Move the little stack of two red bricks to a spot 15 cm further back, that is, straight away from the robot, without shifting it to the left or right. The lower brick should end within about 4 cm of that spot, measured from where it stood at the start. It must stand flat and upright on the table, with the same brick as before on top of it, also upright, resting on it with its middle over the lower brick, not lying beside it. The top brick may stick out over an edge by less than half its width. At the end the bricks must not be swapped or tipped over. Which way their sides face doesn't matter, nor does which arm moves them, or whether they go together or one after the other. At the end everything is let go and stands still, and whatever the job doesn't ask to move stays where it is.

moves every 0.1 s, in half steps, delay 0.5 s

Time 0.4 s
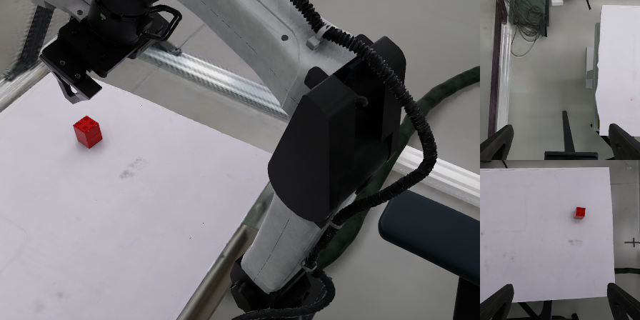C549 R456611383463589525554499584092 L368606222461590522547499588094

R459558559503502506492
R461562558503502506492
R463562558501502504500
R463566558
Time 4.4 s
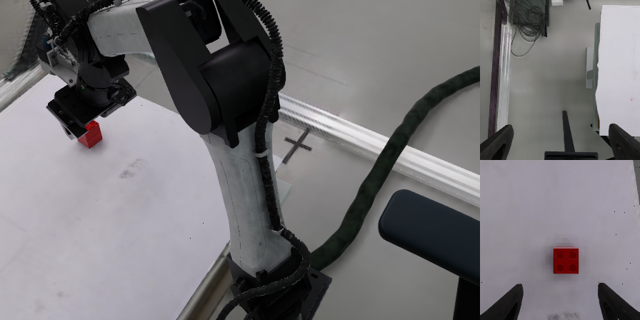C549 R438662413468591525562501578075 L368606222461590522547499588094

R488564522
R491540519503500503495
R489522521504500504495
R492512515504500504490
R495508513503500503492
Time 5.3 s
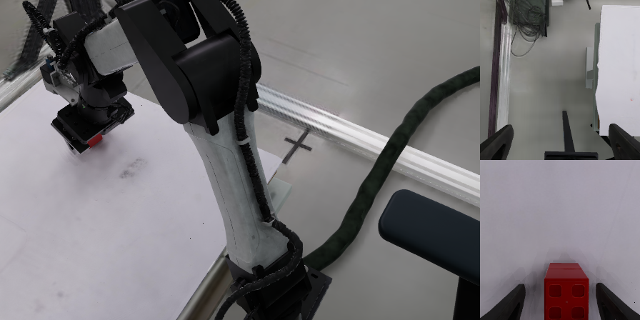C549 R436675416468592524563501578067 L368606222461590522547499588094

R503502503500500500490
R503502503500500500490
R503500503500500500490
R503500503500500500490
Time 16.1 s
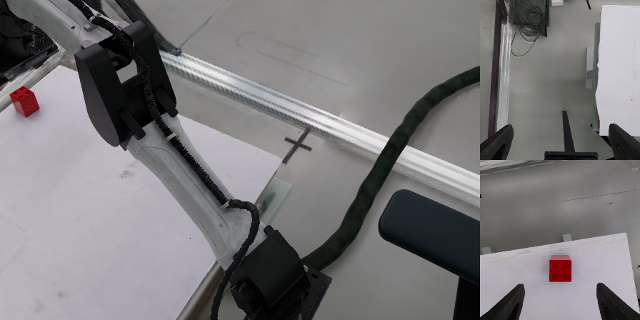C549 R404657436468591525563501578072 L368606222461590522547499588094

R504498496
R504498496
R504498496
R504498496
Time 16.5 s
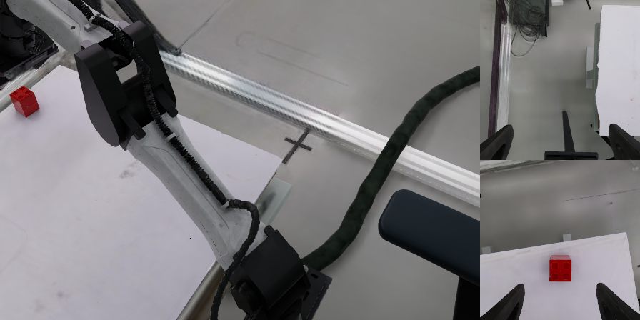C549 R404657436468591525563501578072 L368606222461590522547499588094

R504498496
R504498496
R504498496
R504498496
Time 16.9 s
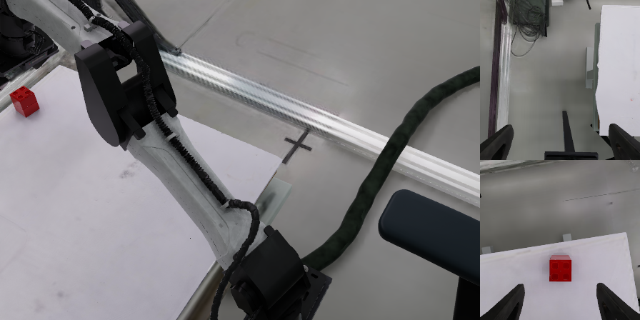C549 R404657436468591525563501578072 L368606222461590522547499588094

R504498496
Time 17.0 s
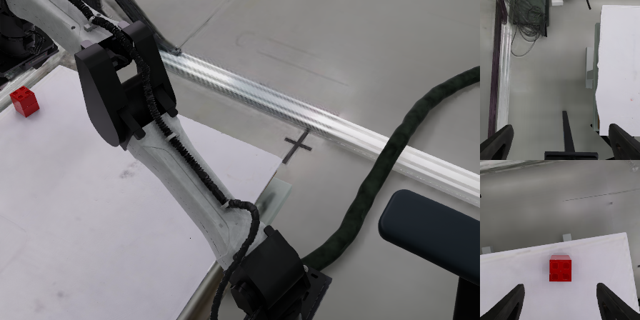C549 R404657436468591525563501578072 L368606222461590522547499588094

done
